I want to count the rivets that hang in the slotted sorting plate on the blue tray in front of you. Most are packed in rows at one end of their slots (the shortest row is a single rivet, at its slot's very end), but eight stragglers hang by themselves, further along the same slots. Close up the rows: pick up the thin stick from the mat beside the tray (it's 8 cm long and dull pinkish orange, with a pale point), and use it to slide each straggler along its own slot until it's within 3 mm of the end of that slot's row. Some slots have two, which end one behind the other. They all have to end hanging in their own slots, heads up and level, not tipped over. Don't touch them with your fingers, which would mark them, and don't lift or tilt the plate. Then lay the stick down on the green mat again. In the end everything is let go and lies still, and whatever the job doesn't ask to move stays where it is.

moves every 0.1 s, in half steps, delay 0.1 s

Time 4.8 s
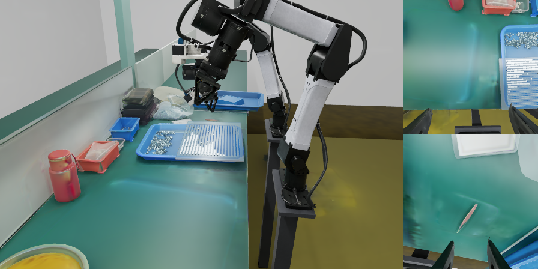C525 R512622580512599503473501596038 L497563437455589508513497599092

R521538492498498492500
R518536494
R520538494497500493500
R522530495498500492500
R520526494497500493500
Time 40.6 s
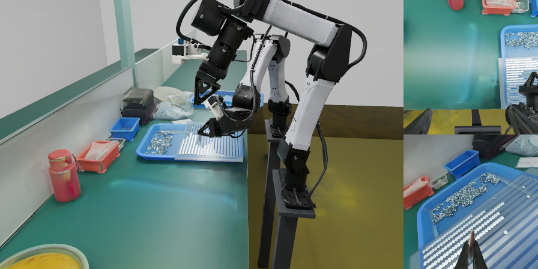C525 R497613501419538545557533575004 L497563437455589508513497599092

R504480528
R495472551496510502497
R486464573494518506497
R475468595495524504497
R472478600498528503497
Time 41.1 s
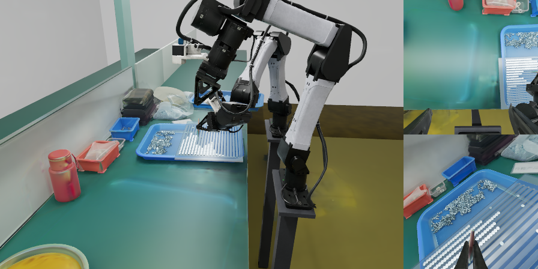C525 R495609507421537548560536571004 L497563437455589508513497599092

R475488599500528500497
R479494593500526500497
R479494581499524502497
R483494571499520502497
R487496553499514502497
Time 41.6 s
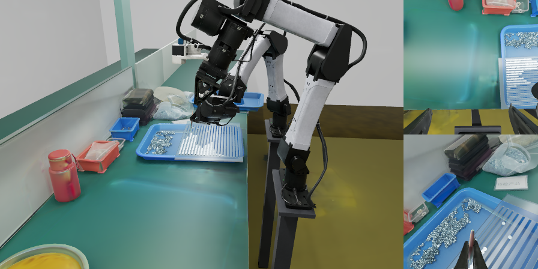C525 R489608523431537562572536559004 L497563437455589508513497599092

R488498544500512500497
R491502539501512498497
R490504536501510498497
R490506532501510498497
R493504524501506498497
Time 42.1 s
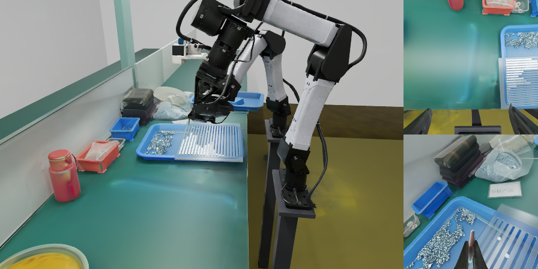C525 R487609530435537566576536554004 L497563437455589508513497599092

R492508516
R494512513502504497497
R497514512503504495497
R497512512503504495497
R496510511
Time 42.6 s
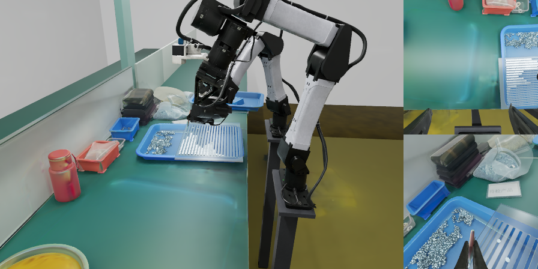C525 R486611531437537568577534554004 L497563437455589508513497599092

R496506511
R497504512
R497500512
R497500512
R498500515
